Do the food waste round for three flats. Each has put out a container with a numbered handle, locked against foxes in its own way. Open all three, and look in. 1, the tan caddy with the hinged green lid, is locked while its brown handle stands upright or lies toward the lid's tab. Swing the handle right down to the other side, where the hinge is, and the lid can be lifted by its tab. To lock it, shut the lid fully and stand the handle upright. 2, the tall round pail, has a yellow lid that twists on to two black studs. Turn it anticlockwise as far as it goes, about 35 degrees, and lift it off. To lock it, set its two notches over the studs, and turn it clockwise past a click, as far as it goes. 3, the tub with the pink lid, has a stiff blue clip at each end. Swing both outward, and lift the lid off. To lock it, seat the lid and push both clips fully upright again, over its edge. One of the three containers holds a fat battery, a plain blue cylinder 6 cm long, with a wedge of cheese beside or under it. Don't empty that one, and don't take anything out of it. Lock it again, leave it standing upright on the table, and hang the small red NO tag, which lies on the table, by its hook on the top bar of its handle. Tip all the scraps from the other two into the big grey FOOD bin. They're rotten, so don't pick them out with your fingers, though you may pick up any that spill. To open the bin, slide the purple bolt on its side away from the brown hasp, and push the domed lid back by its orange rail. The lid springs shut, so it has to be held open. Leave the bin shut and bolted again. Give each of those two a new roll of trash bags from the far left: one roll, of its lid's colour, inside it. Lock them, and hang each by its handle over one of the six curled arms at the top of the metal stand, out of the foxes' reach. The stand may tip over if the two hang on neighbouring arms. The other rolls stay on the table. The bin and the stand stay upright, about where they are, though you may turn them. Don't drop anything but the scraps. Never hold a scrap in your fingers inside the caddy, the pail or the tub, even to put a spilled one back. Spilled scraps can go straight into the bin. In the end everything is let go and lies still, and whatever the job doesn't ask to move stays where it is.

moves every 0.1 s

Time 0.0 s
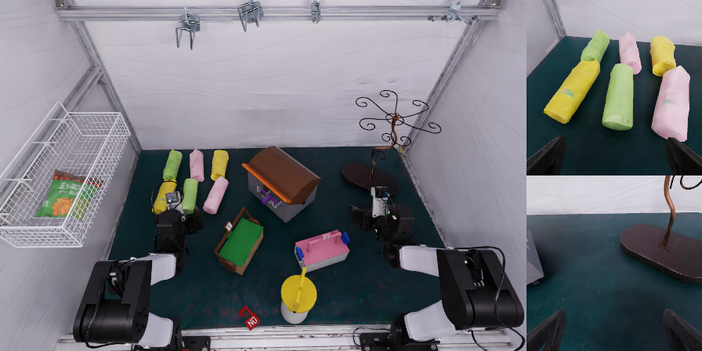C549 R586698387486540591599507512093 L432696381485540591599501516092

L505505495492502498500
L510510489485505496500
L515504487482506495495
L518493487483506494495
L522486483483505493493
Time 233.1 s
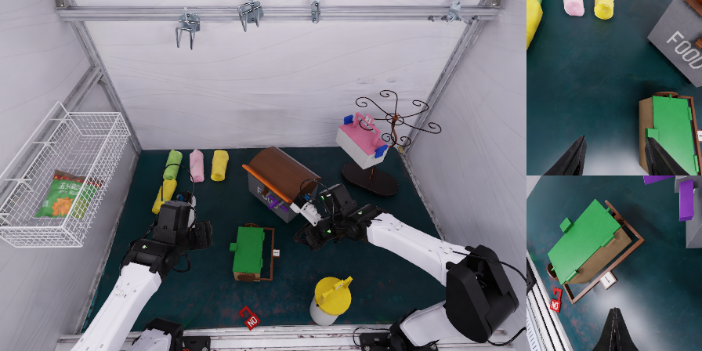C549 R524692351432572513558541570000 L455678352515574566598481498055

R505502506524476518500
R501503511527479517500
R498508514528482515500
R494514517528485513500
R491515519529487511500
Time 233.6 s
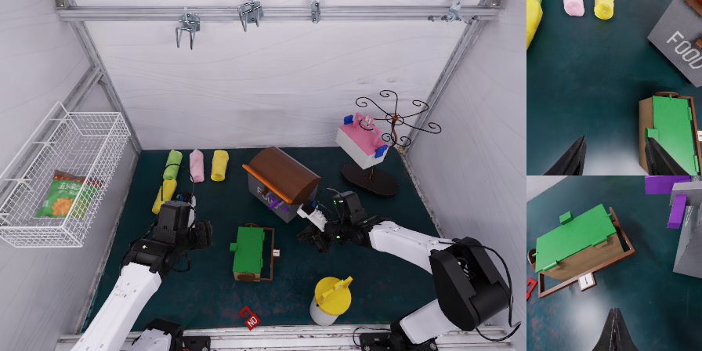C549 R526699357420558518539526588000 L455678352515574566598481498055

R485511517528489511500
R481508515527491511500
R478505511525492510500
R477504507522493508500
R482498503517494506500
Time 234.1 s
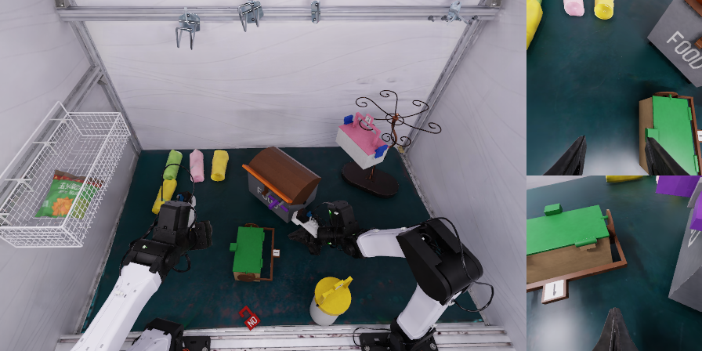C549 R521706362415547524531508595000 L455678352515574566598481498055

R485498501514496505500
R487500500511498504500
R489505497508498503500
R492508494504498502500
R496506493
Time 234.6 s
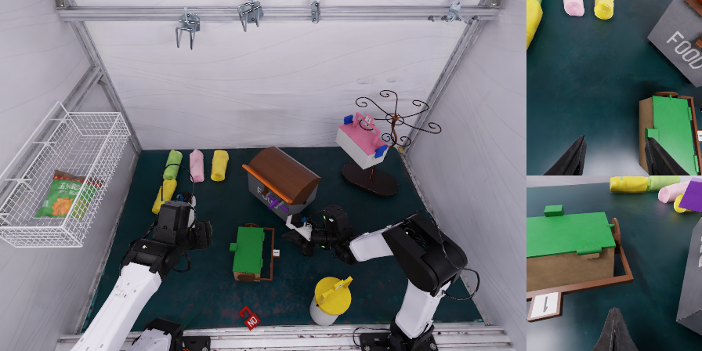C549 R515708363413541527529497596000 L455678352515574566598481498055

R498506492500498501500
R498507491
R498509490497498499500
R498510489497497499500
R499508490497498499500
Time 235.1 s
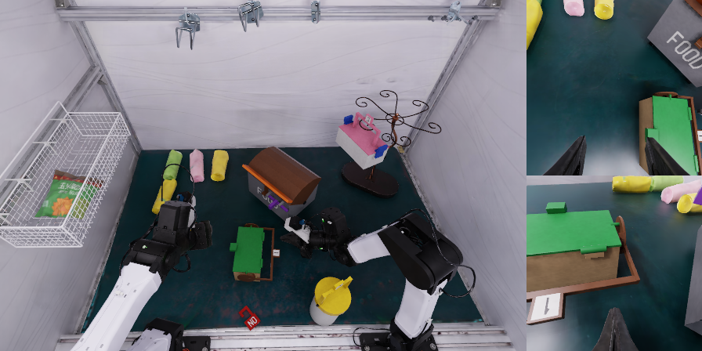C549 R514709362413541527528496596000 L455678352515574566598481498055

R501507491497498499500
R501506492497498500500
R501506492497498500500
R501505492497498500500
R501505492497498500500
R501504493
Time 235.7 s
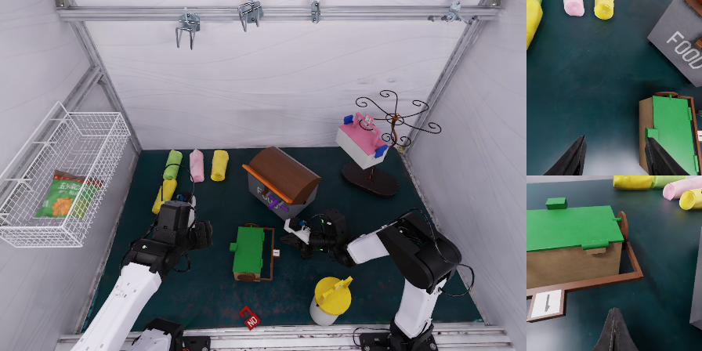C549 R514710361413542526527497596000 L455678352515574566598481498055

R500502494
R500501495
R500501497
R500501498
hold
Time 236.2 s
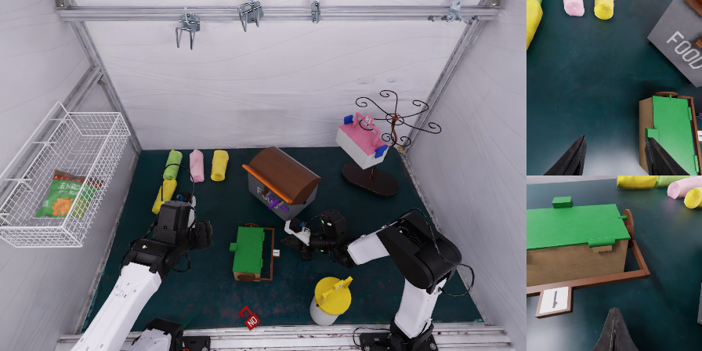C549 R514711360412542524526498597000 L455678352515574566598481498055

hold
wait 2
R493502504501502500500 L487497497500502504500
R485504508 L474494494501504509500
R480505511502502501500 L469489494502501509500
R478502515504503501500 L474485495503500506500
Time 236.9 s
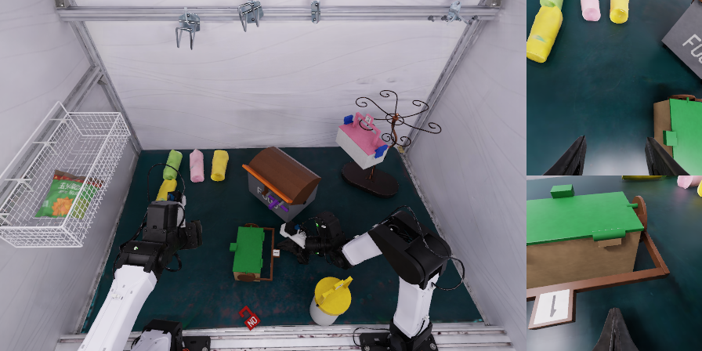C549 R511715358413544521524502597000 L447676352509573568599487501055

R481499515504503501500 L488488496502501503500
R483499512503502500500 L496494496
R493487509501502499500 L502498495499503501500
R502476505500502498500 L502498495
R504465505500503498500 L502498496
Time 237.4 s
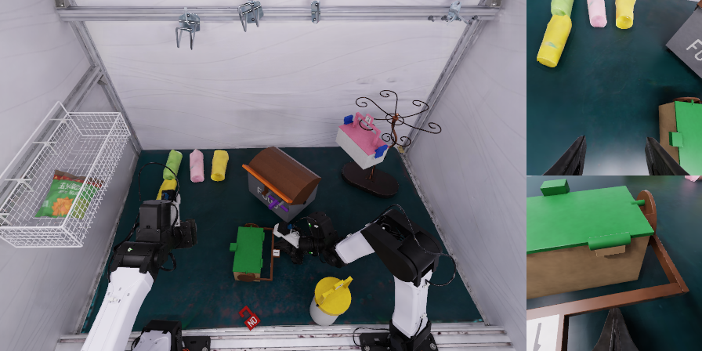C549 R507716358414547519524505597000 L444675352508573568599488501055

R501453507502503500500 L502498496
R494451510504503500500 L502498497
R489455511503503500500 L501498498
R483456512504504501500 L501499499
R478456511505504501500
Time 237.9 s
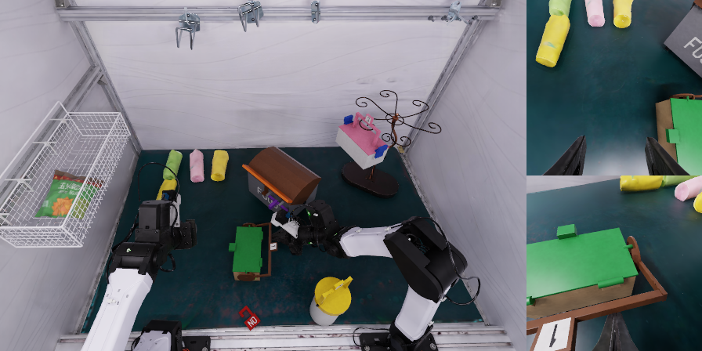C549 R504703360414547521526504597000 L444674351508573568599489500055

R472456511505503502500
R469457511506503503500
R470461512506503504500
R471468511506503503500
R476476511505502503500
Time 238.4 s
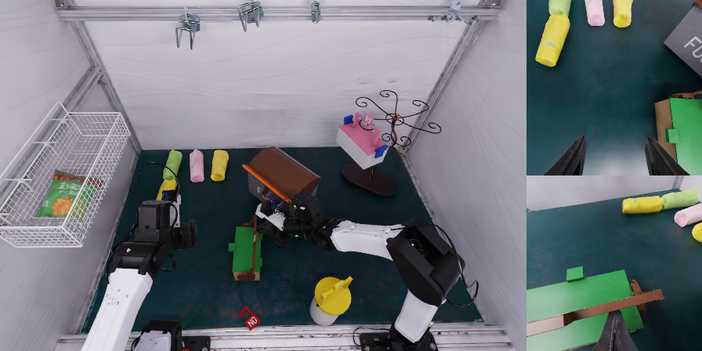C549 R493692361413544522525502597000 L444674351508573568599489500055

R478482509505501503500
R486487508504502502500
R492488508504502502500
R495487509504502502500
R495487509504502502500
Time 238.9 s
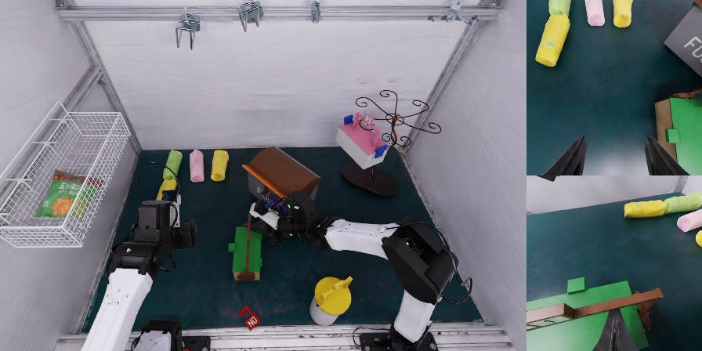C549 R489691361413544521524502597000 L444674351508573568599489500055

R505489506504501502500
R515490503504500501500
R526487499502501500500
R535482494499502498500
R533476490494506496514
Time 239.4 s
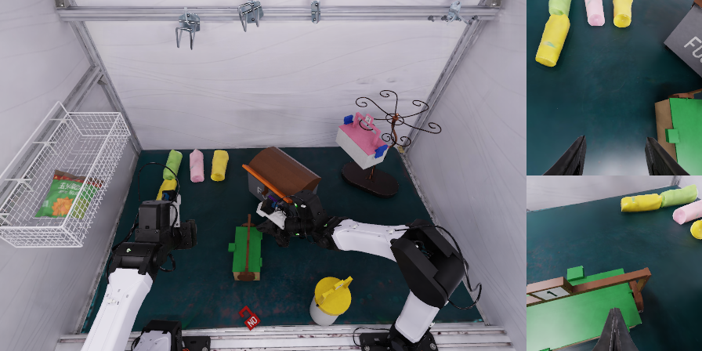C549 R495691361414546522526503596000 L444674351508573568599489500055

R527475487489508494506
R510480486485513492506
R496484490482517490500
R484481492483521489506
R481480492483523489500
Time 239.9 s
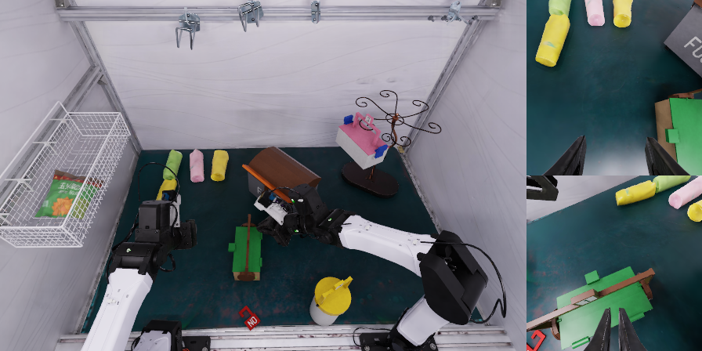C549 R495681356422557525540516590010 L444674351508573568599489500055

R487486494484526487506
R492495496483528485500
R498501496485529484506
R502502496488529485500
R506500496491530486505
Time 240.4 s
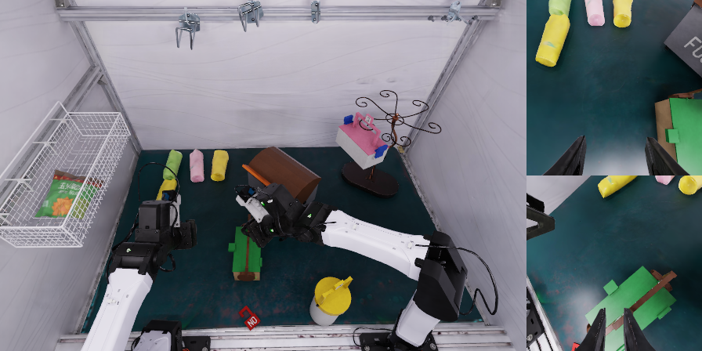C549 R487675351438572532565523573018 L444674351508573568599489500055

R508499498494530486500
R509497500497531487506
R511497500499531487500
R515497501502531488506
R516496501504531488500
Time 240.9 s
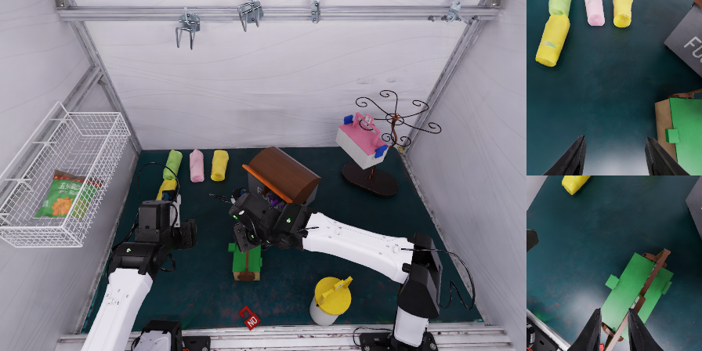C549 R485674347460580544586517548027 L444674351508573568599489500055

R518495502508531489506
R517494504510531490500
R519494504513530492500
R518493506516529493500
R518493506519528494500
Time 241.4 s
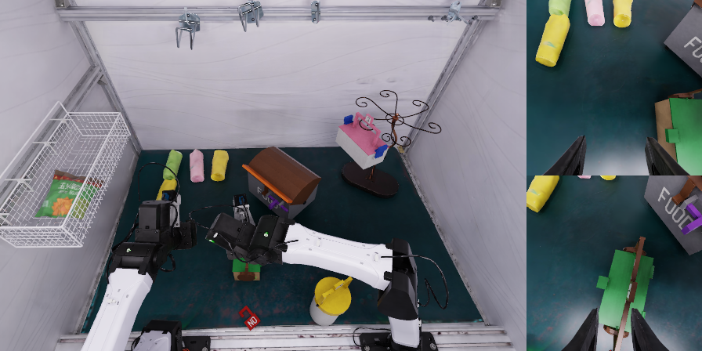C549 R486673344480579559597507523032 L444674351508573568599489500055

R515492507521527495500
R512494508522524498500
R509495508523522500500
R510499508522518499500
R510501507520514498500
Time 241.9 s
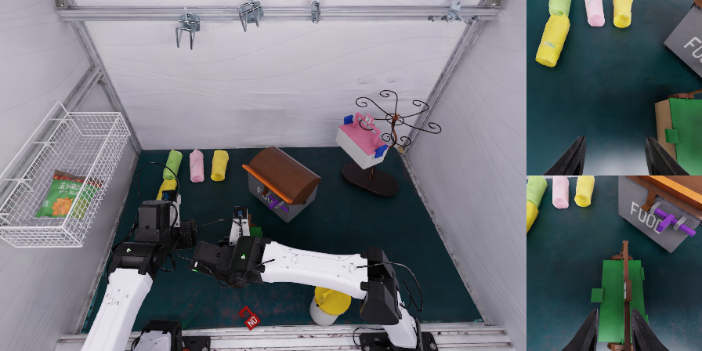C549 R486675343498566575600504500032 L444674351508573568599489500055

R511499507516511497500
R512500506512507496500
R511501506509505495500
R511504504507503494500
R509505503507502493500
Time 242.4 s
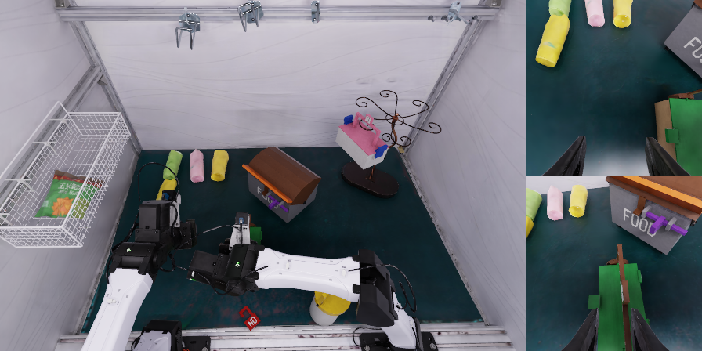C549 R487677343503559580600505493032 L444674351508573568599489500055

R509507502506501493500
R508505502506501493500
R507502503506501494500
R506499504506501495500
R507498504506501495500
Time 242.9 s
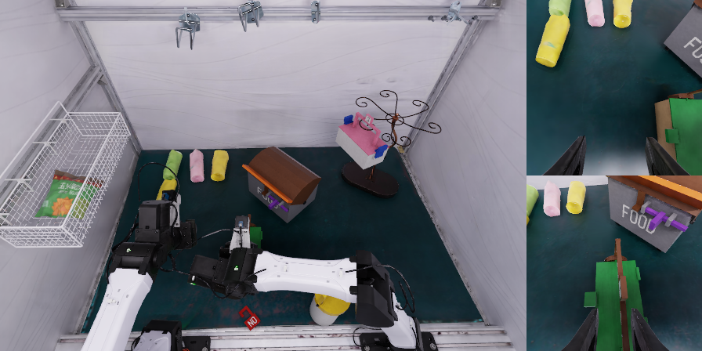C549 R487679343504559581600503493032 L444674351508573568599489500055

R507498504506501495500
R507498504506501495500
R507497504506501495500
R506497504505501496500
R505498503503501497500
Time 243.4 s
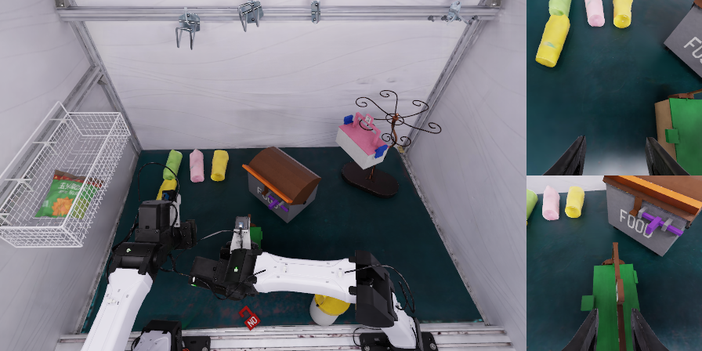C549 R488679343506556583600501493032 L444674351508573568599489500055

R503499502502500497500
R503500501
R502501500
R501502500
hold
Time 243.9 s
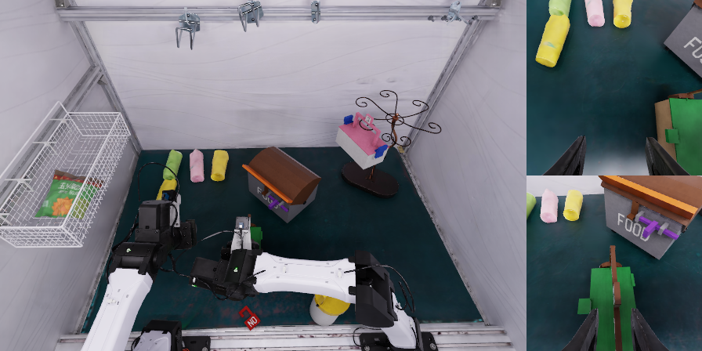C549 R489679344507554584600499492032 L444674351508573568599489500055

hold
hold
R495499501500497505500
R490497503501494510500
R492498505501493511500
R492488506501493514500
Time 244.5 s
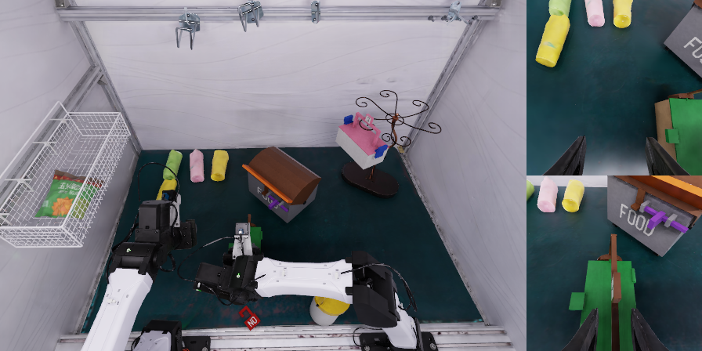C549 R490685344506554584600495496032 L444674351508573568599489500055

R492483510500495515500
R493485515500498513500
R493492518499499511494
R493497518499499509494
R496500515499499507493
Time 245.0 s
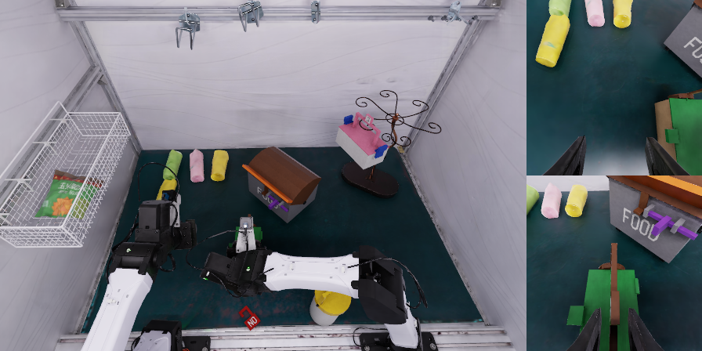C549 R490686349501553585600500499026 L444674351508573568599489500055

R498502512498500506500
R497499508498500506500
R495496504498499506500
R494495502498499506500
R494495501498499506500
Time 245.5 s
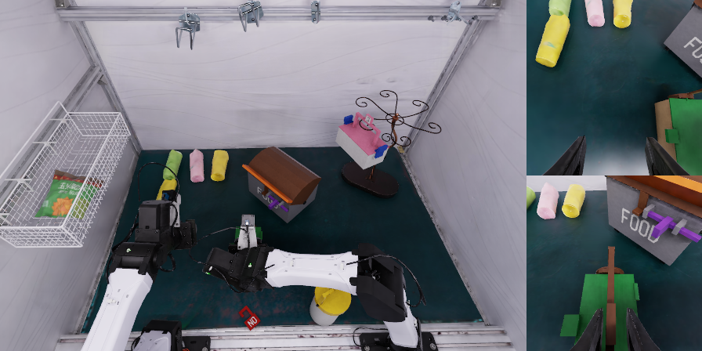C549 R491687352502554584600500498023 L444674351508573568599489500055

R495495501498499505500
R495495501498499505500
R496495501499499505477
R497494501500500504477
R498494500500500503492
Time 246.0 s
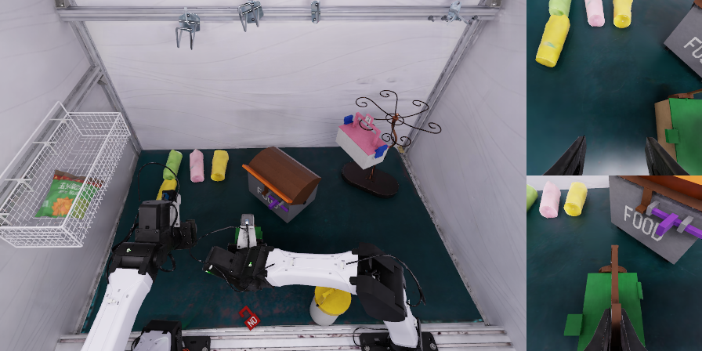C549 R490688352500555584600502499009 L444674351508573568599489500055

R499494500500500503492
R499494500500500503492
R500493499499500496492
R501492498499500489492
R500485498499500490492
R499480501502501493492
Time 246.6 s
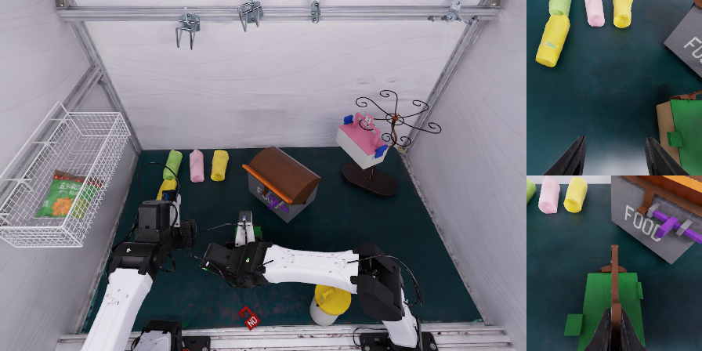C549 R489686351501558582600499499009 L444674351508573568599489500055

R501477501503501496492
R500472501504501499492
R501462501504501503492
R503452502505501508492
R505446502506501510492
